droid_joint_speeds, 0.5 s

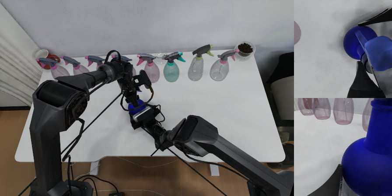R joints 55 167 -87 25 -60 -6, 376 120 28, 78 54 -30, 57 -82 -2, 84. L joints -22 129 -85 1 49 41, 382 133 129, 0 -1 -100, -92 -39 0, 33. Camera 2 -1 850, 47 9 -88, 0 -100 -10

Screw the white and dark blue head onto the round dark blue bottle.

[0.00, -0.01, 0.01, 0.01, 0.02, -0.01, 0.57, 0.00, 0.01, -0.03, -0.01, 0.03, 0.00, 0.70]
